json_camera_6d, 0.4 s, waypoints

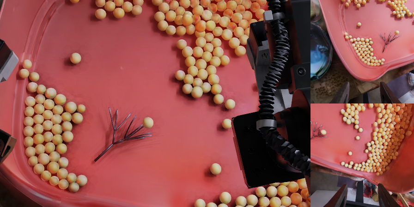R 123 44 643, -2 12 99, 98 -21 5, 46. L -174 32 647, 24 -11 96, 87 46 -17, 47. Camera 792, -1 -30 -95
{"right": {"position": [0.123, 0.044, 0.643], "rotation": [-0.215, -0.970, 0.112, 0.976, -0.211, 0.046], "gripper": 0.046}, "left": {"position": [-0.174, 0.032, 0.647], "rotation": [0.423, -0.883, -0.203, 0.874, 0.457, -0.167], "gripper": 0.047}}

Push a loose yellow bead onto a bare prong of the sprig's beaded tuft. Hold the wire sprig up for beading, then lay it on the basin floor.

{"right": {"position": [0.078, 0.072, 0.750], "rotation": [-0.327, -0.897, 0.299, 0.945, -0.315, 0.088], "gripper": 0.038}, "left": {"position": [-0.071, 0.046, 0.758], "rotation": [0.641, -0.717, -0.274, 0.682, 0.695, -0.225], "gripper": 0.038}}
